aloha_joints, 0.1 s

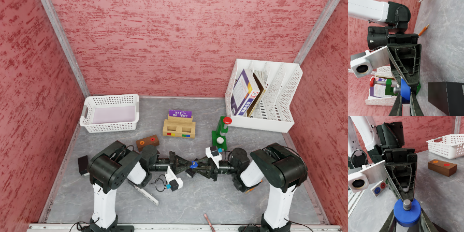R joints 23 112 23 79 -64 5, 251 -41 92, 6 99 -10, 97 -8 -22, 33. L joints -32 112 29 75 55 85, 254 -11 102, 6 -99 -9, -21 7 -98, 11. Camera -128 71 884, 64 -2 -77, 0 -100 2
[-0.556, 1.962, 0.514, 1.309, 0.953, 1.479, 0.12, 0.393, 1.959, 0.409, 1.384, -1.116, 0.089, 0.35]

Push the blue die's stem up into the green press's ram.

[-0.552, 1.963, 0.513, 1.307, 0.956, 1.479, 0.00, 0.393, 1.926, 0.409, 1.354, -1.116, 0.082, 0.00]
